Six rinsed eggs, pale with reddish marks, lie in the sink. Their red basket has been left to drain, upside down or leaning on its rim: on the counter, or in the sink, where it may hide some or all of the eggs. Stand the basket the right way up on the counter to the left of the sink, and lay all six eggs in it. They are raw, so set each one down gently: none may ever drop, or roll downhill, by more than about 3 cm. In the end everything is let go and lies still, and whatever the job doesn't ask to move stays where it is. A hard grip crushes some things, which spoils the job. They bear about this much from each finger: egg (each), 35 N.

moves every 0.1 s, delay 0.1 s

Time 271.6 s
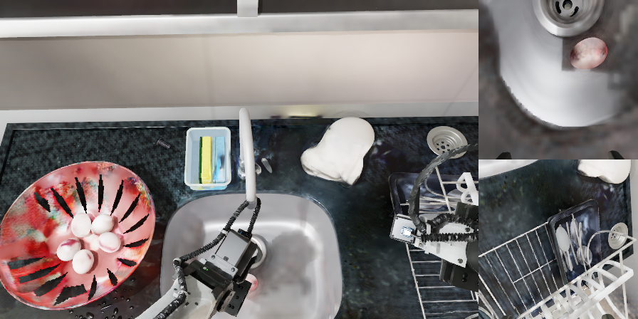C561 R577648302503588548525453585056 L494726303504596527587509452062

L522516508504518497500
L520513509504517497500
L519512510503516497500
L519509509503514496500
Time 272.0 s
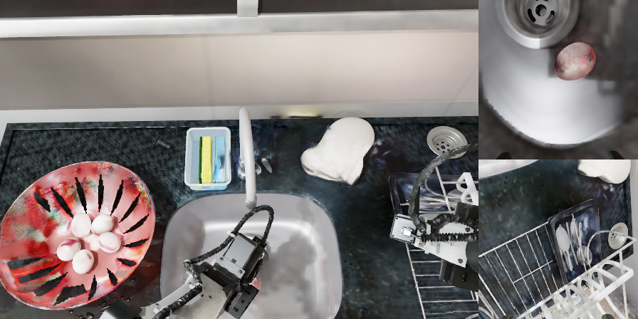C561 R577648302503588548525453585056 L497734304507597525578510438062

L518501510504511495500
L519497512505509495500
L518496513505508495500
L517498513504508495500
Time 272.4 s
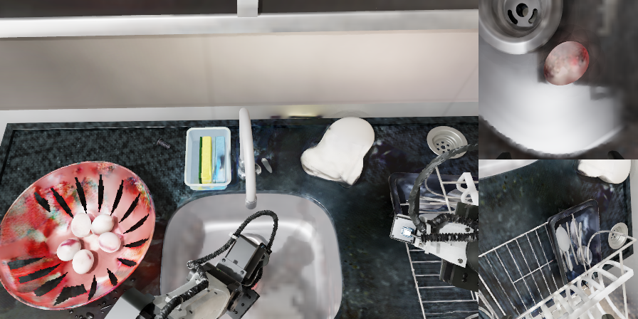C561 R577648302503588548525453585056 L498739304508597523572510431062

L517498513504508495500
L517497514504508495500
L516497514504507495500
L515494513504505495500
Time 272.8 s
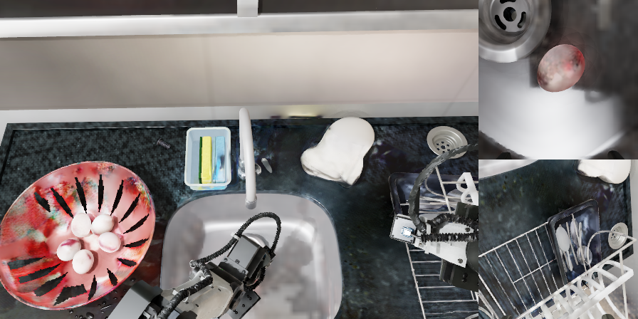C561 R577648302503588548525453585056 L499742304509597521567510426062

L514492512504503494500
L513490512504502494500
L513489512505502494500
L513490511504501495500
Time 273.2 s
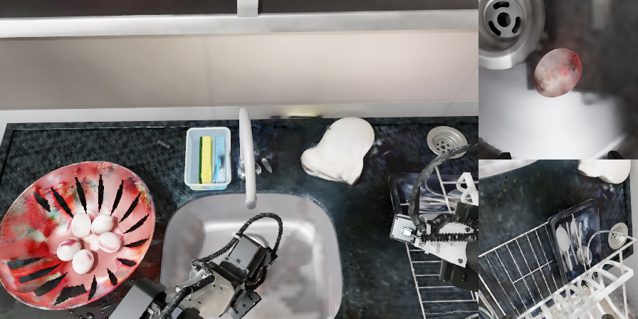C561 R577648302503588548525453585056 L500743304509597521564510424062

L513490511504501495500
L510490510504500495500
L507492507503500496500
L504495503
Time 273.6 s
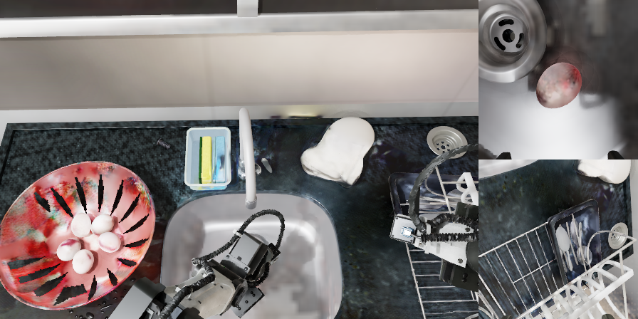C561 R577648302503588548525453585056 L502742306513596523564510424062

L502495502
L501495502
L500496502
L501496501
L501496501
L500496501
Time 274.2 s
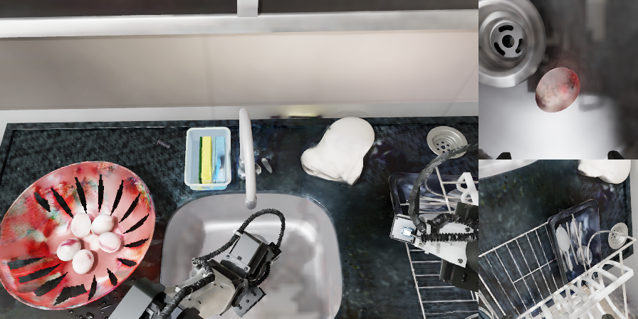C561 R577648302503588548525453585056 L503741307514596524564509424062

L500497501
hold
hold
hold
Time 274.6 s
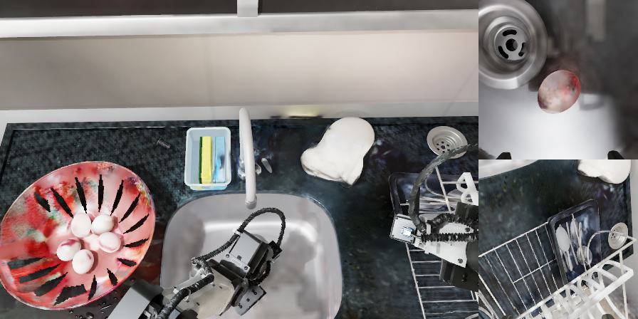C561 R577648302503588548525453585056 L503740307515596525564510424062

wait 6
L501513502499495500500
L504525506498490498500
L506539510497486497500
L507551511496484497500
L505541509497487498500
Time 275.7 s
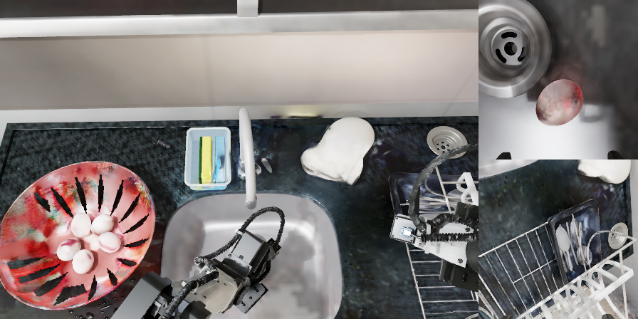C561 R577648302503588548525453585056 L504746309514596524570508429062

L506534509499491498500
L507529511501495498500
L506530511501497499500
L503531506
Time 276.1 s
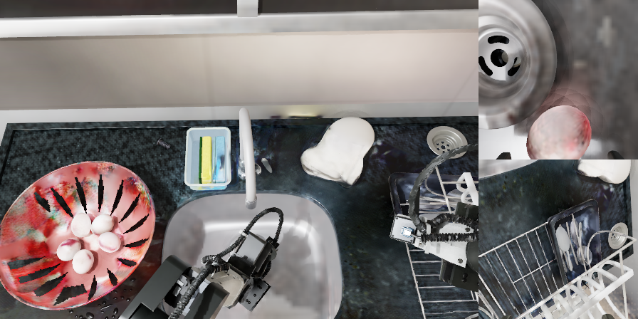C561 R577648302503588548525453585056 L506755312514596525575506434062

L500523502499498500495
L500516501499498500495
L500512500500498500493
L500512499499499500493
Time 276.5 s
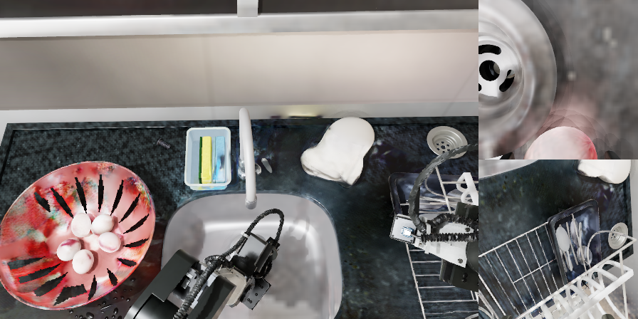C561 R577648302503588548525453585056 L507759313515596525576506435056

L498513498499499501493
L497513497498499501493
L498511496498499501493
L498507498499499501493
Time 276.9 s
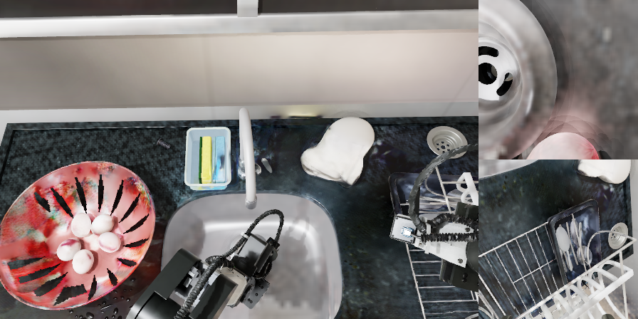C561 R577648302503588548525453585056 L507760313515596525576505435047

L498506497498499501495
L497506496498499501495
L495492493498500502506
L493477490
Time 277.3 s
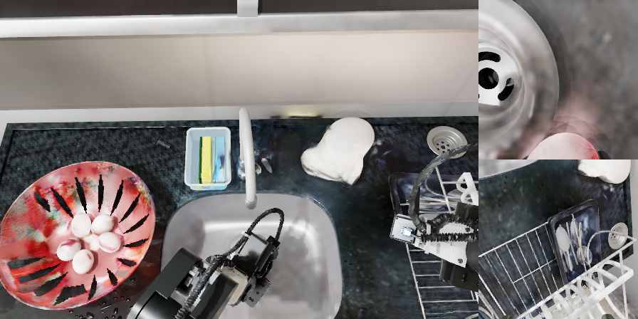C561 R577648302503588548525453585056 L508760314515595526577505436047

L489455485499495501500
L485433481500490500500
L480418481501485498500
L476417481502482498500
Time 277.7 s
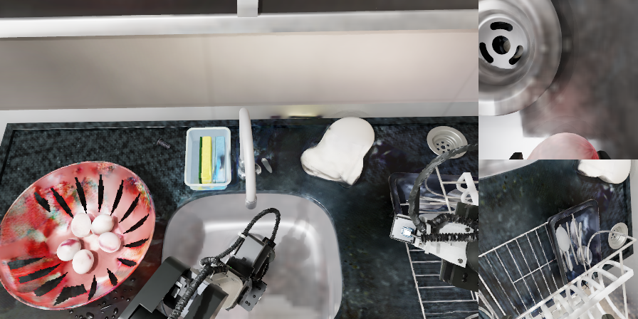C561 R577648302503588548525453585056 L505750310514596525580504440047

L466425478499480500500
L457433475495478502500
L453435478493478503500
L450433483493478503500
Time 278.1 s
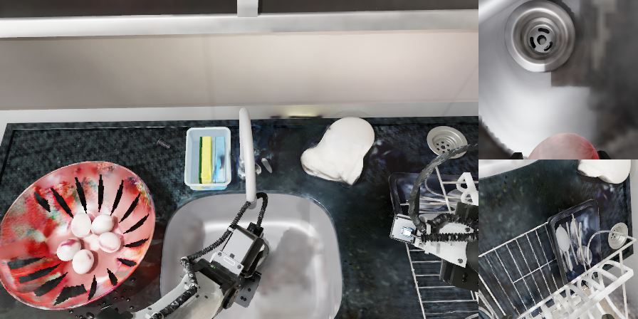C561 R577648302503588548525453585056 L502728308516594531588501452047

L453429488493479502500
L457424492494479501500
L457424491494480501500
L456426486493480501500
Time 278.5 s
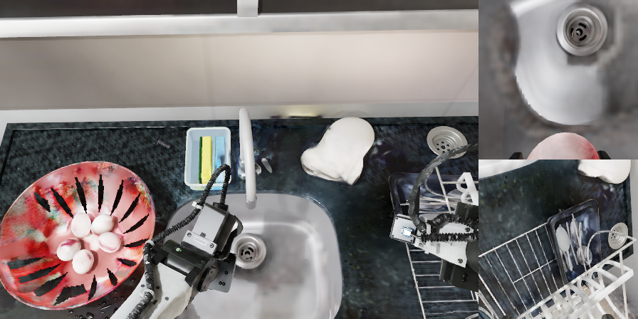C561 R577648302503588548525453585056 L488706309510595529597498476047

L452430484492480501500
L449432483492480500500
L442439483491479500500
L438446483490478499500
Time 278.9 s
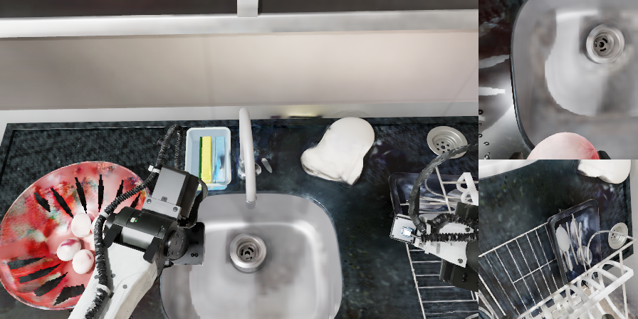C561 R577648302503588548525453585056 L475685312504596528600496499047

L442468482489481499500
L449490482488484499500
L456506482486486499500
L472504484489492499500
